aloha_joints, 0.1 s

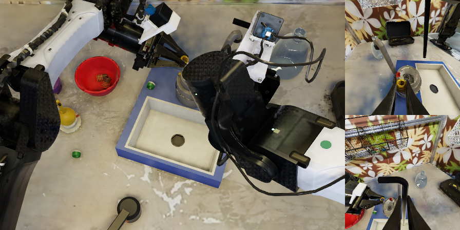R joints 48 82 63 -13 59 38, 355 -119 260, 93 -24 -29, -29 -95 -14, 11. L joints -20 149 136 -64 72 78, 444 -20 133, -26 -92 -30, -96 28 -2, 18. Camera 4 0 696, 48 0 -88, 0 -100 0
[-0.341, 2.598, 2.380, -1.119, 1.259, 1.358, 0.19, 0.835, 1.437, 1.093, -0.232, 1.022, 0.657, 0.12]

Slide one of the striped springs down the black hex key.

[-0.349, 2.615, 2.413, -1.244, 1.332, 1.450, 0.17, 0.820, 1.485, 1.147, -0.120, 1.146, 0.742, 0.00]
